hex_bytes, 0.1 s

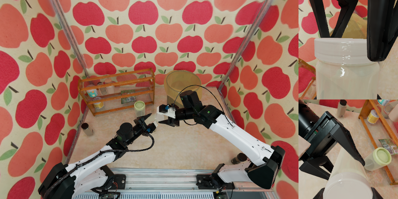R 63 582 380, -79 57 22, 7 -28 96, 54. L 16 631 397, 72 5 69, 49 67 -56, 54. Camera 883, 0 76 65, 100 0 0

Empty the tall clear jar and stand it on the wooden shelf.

8047FA7ED7CF7FB8E499180080080080A7FE7FA9F6
